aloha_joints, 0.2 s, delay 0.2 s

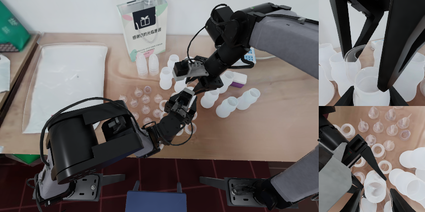R joints 23 109 91 -68 -28 -82, 312 -87 135, -14 46 -88, 96 27 -1, 44. L joints -63 130 48 77 -34 -3, 309 -88 77, 87 -49 -8, -50 -87 -2, 49. Camera 53 5 573, 40 2 -92, 3 -100 -1
[-1.104, 2.268, 0.832, 1.346, -0.592, -0.052, 0.54, 0.400, 1.908, 1.586, -1.179, -0.490, -1.433, 0.48]

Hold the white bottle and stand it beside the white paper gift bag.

[-1.103, 2.273, 0.833, 1.358, -0.580, -0.050, 0.08, 0.403, 1.910, 1.589, -1.184, -0.482, -1.429, 0.65]
